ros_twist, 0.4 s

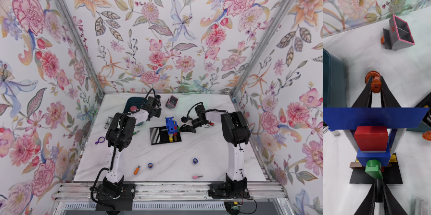R 368 -79 33, -11 81 -57, 99 13 -2, 16. L 516 94 66, 65 -27 -71, -38 -93 0, 17. Camera -124 71 882, 63 -1 -77, 0 -100 1

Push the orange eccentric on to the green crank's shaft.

right_twist: {linear: {x: -0.029, y: -0.004, z: 0.001}, angular: {x: 0.00, y: 0.00, z: 0.00}}
right_gripper: {position: 0.009}
left_twist: {linear: {x: 0.000, y: 0.000, z: 0.000}, angular: {x: 0.00, y: 0.00, z: 0.00}}
left_gripper: {position: 0.000}
